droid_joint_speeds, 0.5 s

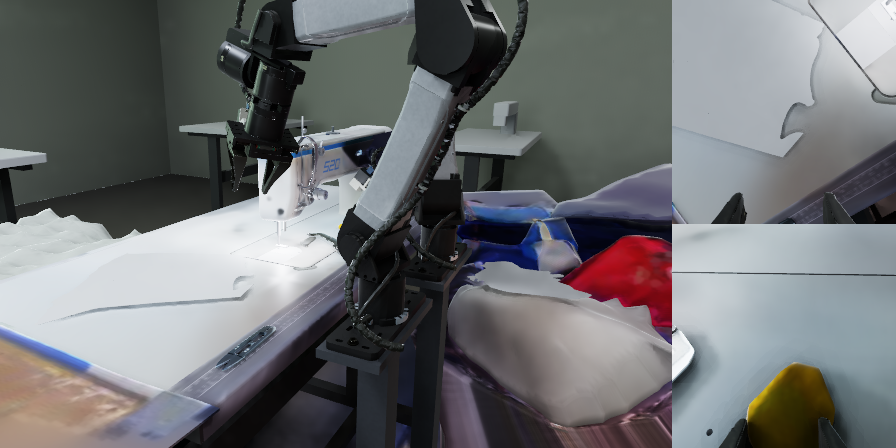R joints -61 97 9 40 -50 -42, 230 -281 14, 87 1 -49, 2 -100 2, 40. L joints -11 65 58 -62 0 29, 244 91 175, 35 -6 -93, -61 -77 -18, 46. Camera -224 713 332, 44 -86 -27, -89 -46 1

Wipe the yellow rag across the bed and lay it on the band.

[-0.23, 0.23, 0.35, -0.17, -0.04, -0.04, 0.76, 0.00, 0.00, 0.00, 0.00, 0.00, 0.00, 0.51]
